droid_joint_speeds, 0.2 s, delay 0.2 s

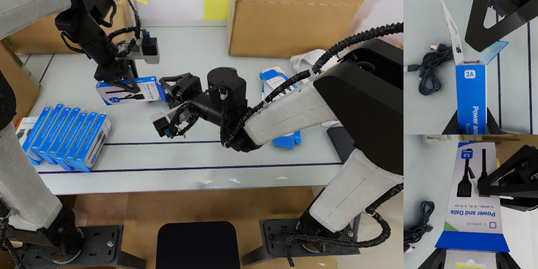R joints 40 99 35 54 -11 -94, 329 55 147, 62 77 -17, 7 16 98, 53. L joints -10 107 95 -76 25 80, 339 135 154, -4 -42 -91, -100 0 4, 22. Camera -75 -8 554, 55 -4 -83, -4 -100 2

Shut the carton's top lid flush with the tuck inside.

[0.00, 0.00, -0.01, 0.00, 0.00, 0.00, 0.46, 0.00, 0.00, 0.00, 0.00, 0.00, 0.00, 0.79]
